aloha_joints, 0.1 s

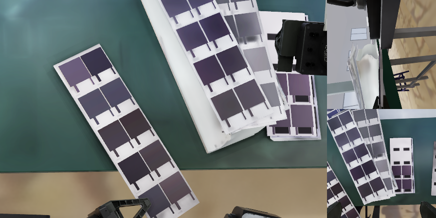R joints -13 76 99 -85 -6 -11, 270 -357 311, 46 -1 -89, -3 -100 0, 92. L joints -91 138 40 88 -28 87, 73 -153 14, 46 -88 -14, -4 13 -99, 2. Camera -11 -6 1021, 25 -18 -95, -4 -98 17
[-1.586, 2.402, 0.701, 1.545, -0.490, 1.518, 0.03, -0.234, 1.334, 1.720, -1.483, -0.100, -0.184, 1.00]

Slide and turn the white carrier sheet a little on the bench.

[-1.634, 2.389, 0.691, 1.524, -0.665, 1.473, 0.00, -0.234, 1.334, 1.720, -1.483, -0.100, -0.184, 1.00]
